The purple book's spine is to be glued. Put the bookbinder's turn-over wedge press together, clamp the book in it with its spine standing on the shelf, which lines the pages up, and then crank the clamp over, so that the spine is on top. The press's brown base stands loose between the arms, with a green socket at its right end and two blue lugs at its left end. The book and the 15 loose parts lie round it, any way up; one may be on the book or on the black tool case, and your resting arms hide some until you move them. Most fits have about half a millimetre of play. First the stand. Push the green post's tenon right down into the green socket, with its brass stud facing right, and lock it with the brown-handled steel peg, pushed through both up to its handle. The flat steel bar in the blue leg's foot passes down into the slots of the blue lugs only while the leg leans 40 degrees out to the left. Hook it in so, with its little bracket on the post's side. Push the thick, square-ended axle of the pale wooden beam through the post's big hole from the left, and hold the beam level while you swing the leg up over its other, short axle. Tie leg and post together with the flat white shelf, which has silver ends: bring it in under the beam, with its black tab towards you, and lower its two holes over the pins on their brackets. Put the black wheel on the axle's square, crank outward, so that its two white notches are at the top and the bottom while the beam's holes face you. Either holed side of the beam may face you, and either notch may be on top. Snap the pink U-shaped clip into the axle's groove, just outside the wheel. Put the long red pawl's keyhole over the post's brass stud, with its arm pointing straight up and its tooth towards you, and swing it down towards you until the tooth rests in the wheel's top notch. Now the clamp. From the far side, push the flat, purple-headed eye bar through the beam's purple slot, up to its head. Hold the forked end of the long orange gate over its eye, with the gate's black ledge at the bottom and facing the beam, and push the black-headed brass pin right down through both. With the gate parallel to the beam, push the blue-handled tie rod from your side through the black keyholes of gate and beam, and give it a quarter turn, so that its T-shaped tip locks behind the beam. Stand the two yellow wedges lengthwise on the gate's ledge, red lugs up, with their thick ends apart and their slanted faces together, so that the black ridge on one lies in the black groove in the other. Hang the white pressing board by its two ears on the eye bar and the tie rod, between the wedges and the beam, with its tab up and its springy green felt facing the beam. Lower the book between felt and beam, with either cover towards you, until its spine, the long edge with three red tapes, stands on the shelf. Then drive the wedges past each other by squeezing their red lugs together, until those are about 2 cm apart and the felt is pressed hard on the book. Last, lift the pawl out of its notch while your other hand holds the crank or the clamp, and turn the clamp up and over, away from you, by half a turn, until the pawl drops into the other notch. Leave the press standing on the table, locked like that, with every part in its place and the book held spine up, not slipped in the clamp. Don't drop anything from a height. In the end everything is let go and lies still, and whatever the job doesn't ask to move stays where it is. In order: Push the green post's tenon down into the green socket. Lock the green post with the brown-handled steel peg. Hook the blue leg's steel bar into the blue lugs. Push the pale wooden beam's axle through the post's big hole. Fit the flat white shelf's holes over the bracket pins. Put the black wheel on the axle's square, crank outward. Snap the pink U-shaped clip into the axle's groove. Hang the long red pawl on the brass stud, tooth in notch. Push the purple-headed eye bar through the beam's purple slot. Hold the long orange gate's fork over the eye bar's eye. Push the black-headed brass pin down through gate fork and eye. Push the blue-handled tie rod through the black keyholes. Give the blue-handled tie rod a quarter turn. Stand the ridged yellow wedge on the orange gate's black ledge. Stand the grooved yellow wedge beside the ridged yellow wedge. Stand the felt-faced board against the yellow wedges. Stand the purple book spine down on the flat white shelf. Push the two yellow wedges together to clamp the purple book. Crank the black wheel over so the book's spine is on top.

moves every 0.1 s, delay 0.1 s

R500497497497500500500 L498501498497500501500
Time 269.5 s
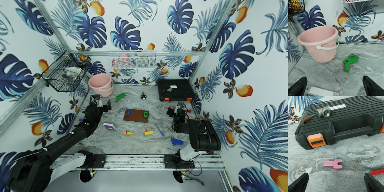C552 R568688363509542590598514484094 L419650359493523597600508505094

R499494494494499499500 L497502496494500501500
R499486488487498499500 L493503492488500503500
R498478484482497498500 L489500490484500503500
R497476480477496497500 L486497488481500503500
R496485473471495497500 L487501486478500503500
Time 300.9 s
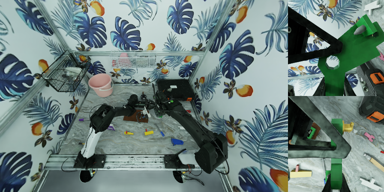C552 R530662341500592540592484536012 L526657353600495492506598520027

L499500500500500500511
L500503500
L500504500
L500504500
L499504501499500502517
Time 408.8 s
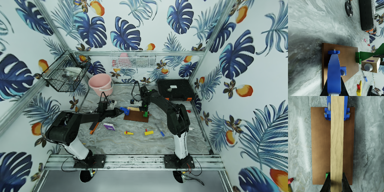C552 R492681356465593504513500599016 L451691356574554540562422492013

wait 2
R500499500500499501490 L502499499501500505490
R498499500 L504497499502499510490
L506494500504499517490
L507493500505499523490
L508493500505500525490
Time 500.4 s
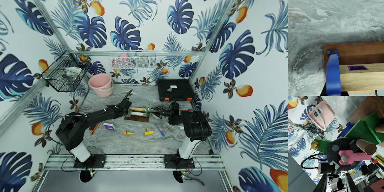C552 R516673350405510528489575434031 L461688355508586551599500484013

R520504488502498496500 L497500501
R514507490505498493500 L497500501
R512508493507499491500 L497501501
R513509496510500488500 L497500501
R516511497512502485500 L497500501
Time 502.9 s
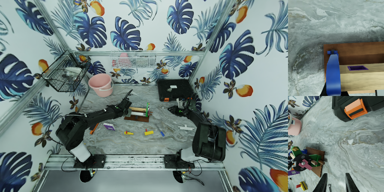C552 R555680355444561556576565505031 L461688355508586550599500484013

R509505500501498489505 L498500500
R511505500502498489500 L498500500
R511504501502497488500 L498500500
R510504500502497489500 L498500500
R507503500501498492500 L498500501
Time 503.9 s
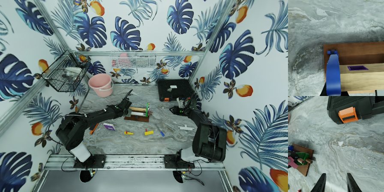C552 R559681356452567556585552512035 L461688355508586550599500485013

L498500501
hold
hold
hold
R507503501501498493500
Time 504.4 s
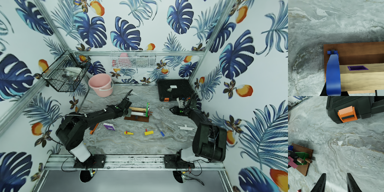C552 R559681355452567556585551511035 L461688355508586550599500485013

R514504503502495486500
R519505504503491480500
R522507504502489477500
R522512502500487476500
R522515499498486476500
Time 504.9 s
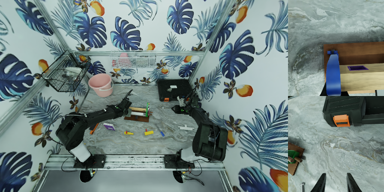C552 R566679358462574556593531522035 L461688355508586550599500485013

R521515498496485477500
R521515498495484477500
R521514498494483477500
R521515497493483477500
R521515496493483477500
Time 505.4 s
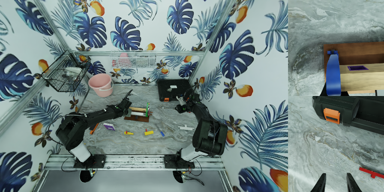C552 R574680360476583550592504539035 L461688355508586550599500485013

R521515496493483477500
R521515496492482477500
R521515497492482478500
R521515497491481479500
R520514497490481480500
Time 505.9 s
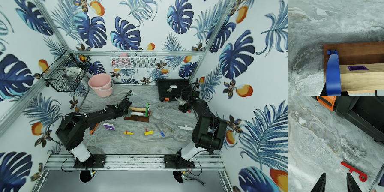C552 R582682361491590542580481557035 L461688355508586550599500485013

R520514497489481481500
R521514496487480482500
R520514495486480483500
R520514494484479484500
R519515493483479485500
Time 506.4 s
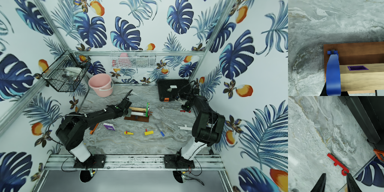C552 R590683364504595532558471576035 L461688355508586550599500485013

R519515492482479486500
R519516491481479486500
R518515491481479486500
R518515491480479486500
R518515491480479486500
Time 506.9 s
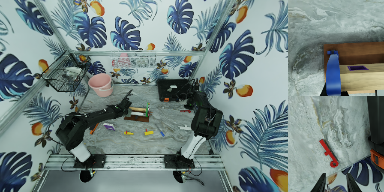C552 R598684365516597520532476592035 L461688355508586550599500485013

R512514490484484491500
R510514489484485491505
R509513490485486492505
R509513493486487492500
R506513493488490495500
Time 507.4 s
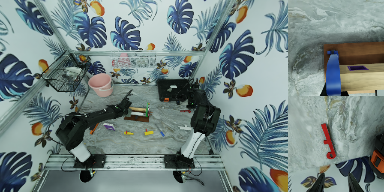C552 R604685366526596512512484598040 L461688355508586550599500485013

R505513492488491495500
R505512493488491495500
R506513494488490494500
R507513493487489493500
R505513492489492495500
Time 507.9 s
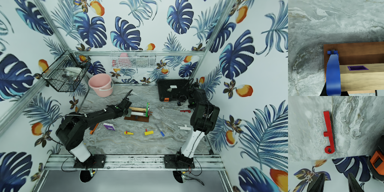C552 R607685366532594508500491600040 L461688355508586550599500485013

R502512493491495497500
R499512493493497499500
R498512494493498500500
R497512493494499500500
R497512493494499500500
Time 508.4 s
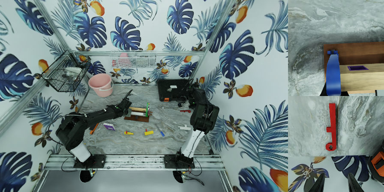C552 R608686366534594507496494600040 L461688355508586550599500485013

R497511493495499500500
R496509494496499501500
R496507495497500501500
R496505496
R498504497
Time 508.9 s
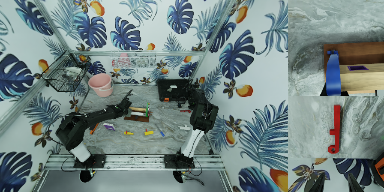C552 R607688365534594503495498600040 L461688355508586550599500485013

R499502498
hold
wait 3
R501504500
R502508499
R503517499
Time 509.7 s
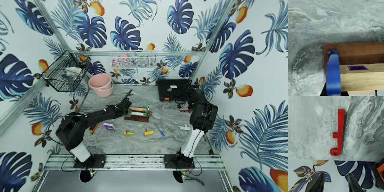C552 R607690363533594501495500600040 L461688355508586550599500485013

R505520501
R505520504
R505513506
R506509507503500500500
R507507506503500500500
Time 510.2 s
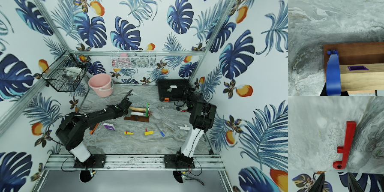C552 R606697362533594500495502600040 L461688355508586551599500485013

R506509505
R506508503
R505508503
R505508504
R505508504
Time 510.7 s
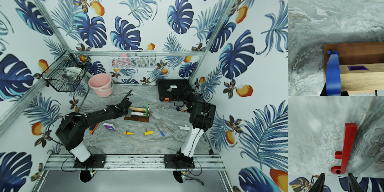C552 R607699363533594500496501600040 L461688355508586551599500485013

R505507504
R505505503
R505502503
R504501503
R504501503
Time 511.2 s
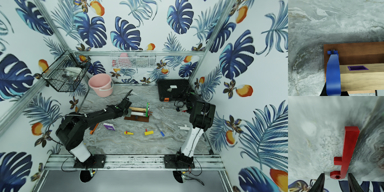C552 R608701363533594501496501600040 L461688355508586551599500485013

R503501503
R503501502
R501501502
hold
hold
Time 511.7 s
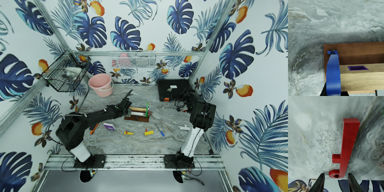C552 R609701364534594502495500600040 L461688355508586551599500485013

hold
R499500500500500500460
R500499500500500500460
R500500500500500500476
R500500500500500500476
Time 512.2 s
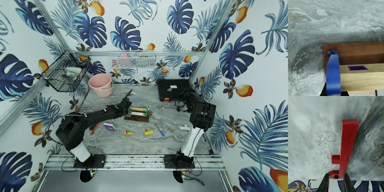C552 R609701364533594502495499600025 L461688355508586551599500485013

R500500500500500500476
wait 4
R500493500 L500500500500500500509
R500487500
R497475500501500501490 L500500500500500500514
R494463502502501503490 L500500500500500500510
R482460504506501508490 L501489497501500499506
R470459506510502513490 L504472497504499497500
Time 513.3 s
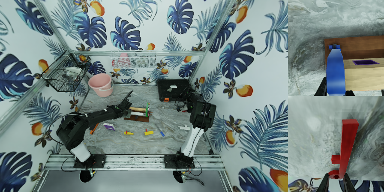C552 R607699363530595500495501600025 L459691352505589546599503484024

R458464504513503518490 L502462491505499496500
R449470504514504521490 L501453486507499495500
R458479502511503517490 L501457491508498494500
R457481502510504519490 L496467487506498495500
R455481504511504521490 L492478483505498497500
